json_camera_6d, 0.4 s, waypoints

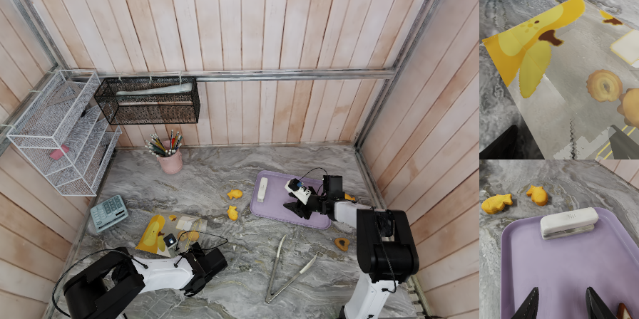R 186 153 956, -68 2 73, 50 -72 48, 47. L -208 329 874, -47 -5 88, 79 -48 39, 93. Camera 894, -2 -64 -77
{"right": {"position": [0.186, 0.153, 0.956], "rotation": [-0.536, -0.690, -0.486, 0.495, -0.723, 0.481], "gripper": 0.047}, "left": {"position": [-0.208, 0.329, 0.874], "rotation": [-0.402, -0.877, -0.262, 0.786, -0.478, 0.392], "gripper": 0.093}}

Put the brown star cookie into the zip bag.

{"right": {"position": [0.237, 0.126, 0.961], "rotation": [-0.497, -0.699, -0.514, 0.539, -0.713, 0.449], "gripper": 0.047}, "left": {"position": [-0.209, 0.342, 0.876], "rotation": [-0.401, -0.893, -0.207, 0.788, -0.451, 0.419], "gripper": 0.093}}
